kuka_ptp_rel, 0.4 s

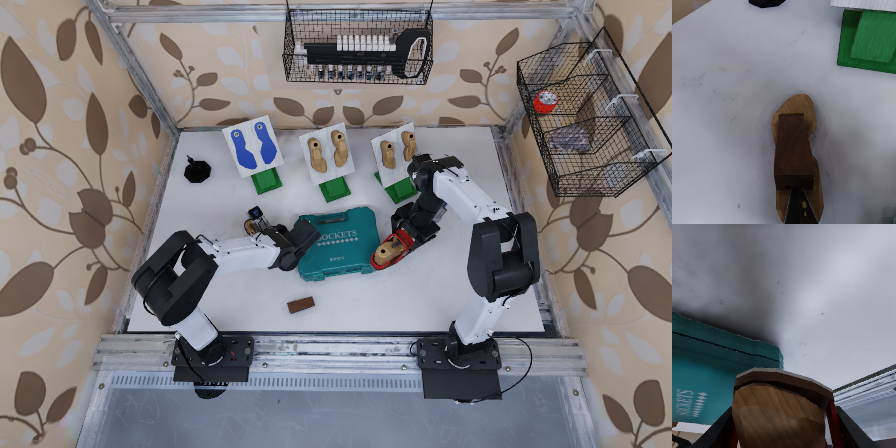R joints 14 104 78 -75 -19 64, 268 -181 111, -24 28 -93, -78 -63 1, 61. L joints -44 98 48 -31 -53 -77, 301 202 72, 62 50 -60, 61 -79 -3, 0. Camera -122 -27 947, 47 3 -88, 1 -100 -2

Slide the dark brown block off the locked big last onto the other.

R: GRIP(20.4)
L: PTP_REL {A1 1.27, A2 0.19, A3 -0.88, A4 2.08, A5 0.59, A6 2.13}
